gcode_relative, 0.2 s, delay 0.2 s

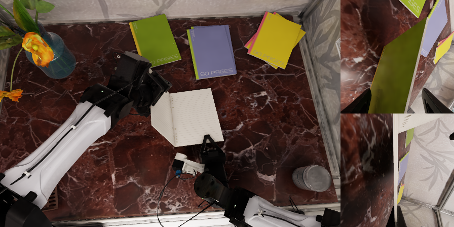R 262 -124 73, 94 3 -34, 34 10 94, 2. L 397 9 129, 32 -52 -79, 53 -59 61, 72. Camera 154 8 758, 27 -3 -96, -6 -100 2

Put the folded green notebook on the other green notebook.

T1 G91 G1 X0.0 Y0.0 Z0.0 A0.0 B0.0 C0.0 S0.0
T2 G91 G1 X-8.6 Y-2.6 Z-0.2 A-1.8 B0.1 C-3.7 S72.5
